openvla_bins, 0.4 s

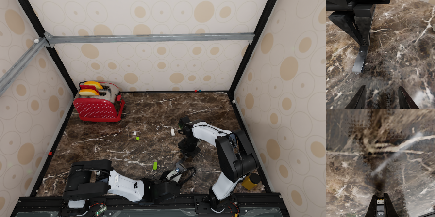R 123 256 880, -10 73 68, 71 53 -47, 11. L 77 332 804, 58 -12 81, 72 54 -44, 46. Camera 867, 0 -65 -76

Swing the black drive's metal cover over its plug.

128 130 130 128 128 129 8 128 128 128 129 128 128 126
